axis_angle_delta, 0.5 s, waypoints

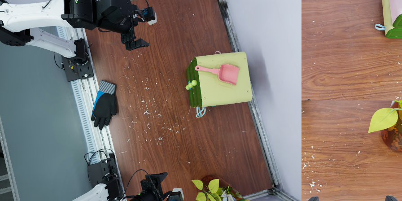R 254 -304 244, 70 1 -71, 0 -100 -1, 61. L 316 253 255, 68 -9 -73, -14 -99 -1, 87. Camera 269 -38 915, 1 6 -100, 97 -25 -1

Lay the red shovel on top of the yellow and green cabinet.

right position: 0.0 0.0 0.0; gripper: 6.2
left position: -6.0 5.3 -1.3; rotation: -0.10 -0.21 0.97 8.4; gripper: 8.7
